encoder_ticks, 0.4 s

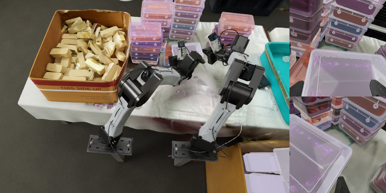R joints -20 117 82 -13 -50 -49, 511 -250 123, 67 57 -48, 70 -70 13, 0. L joints -46 124 81 17 -43 -34, 474 -127 129, 95 0 -31, 9 -96 26, 92. Camera -164 32 839, 46 2 -89, 7 -100 1
1820,3384,2981,1899,1478,1490,0,1526,3456,2968,2245,1555,1660,92

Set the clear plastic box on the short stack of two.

1843,3408,2963,1926,1444,1493,0,1524,3472,2967,2280,1602,1673,92
